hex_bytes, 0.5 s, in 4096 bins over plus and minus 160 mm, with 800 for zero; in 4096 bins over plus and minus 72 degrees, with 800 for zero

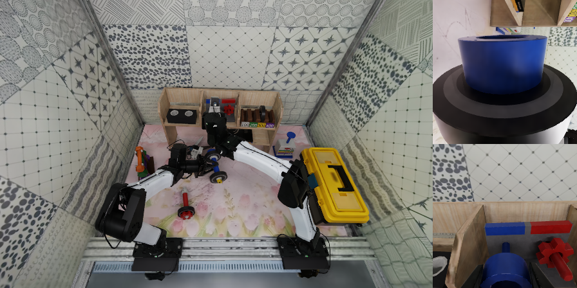R -6 529 608, -3 10 99, 100 4 3, 45. L 1 705 431, 92 32 24, 31 -95 8, 24. Camera 881, 1 78 62, 100 -1 0

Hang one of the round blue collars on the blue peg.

7FA8057FC801802806FFF800800800800800800FFF
